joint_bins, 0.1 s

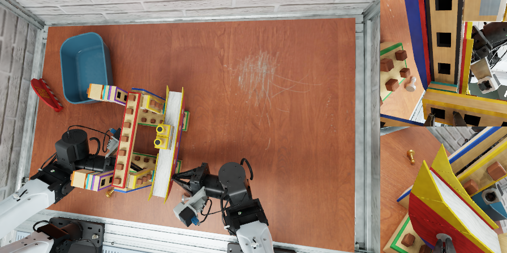R joints 23 89 22 35 -60 -74, 222 -53 111, 5 97 -26, 72 14 68, 4. L joints -19 94 34 10 71 -42, 229 54 122, -11 -96 -25, -2 -25 97, 16. Camera 318 -181 696, 9 17 -98, 7 -98 -17

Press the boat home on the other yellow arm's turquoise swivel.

127 127 127 125 129 127 13 129 128 128 126 127 129 43
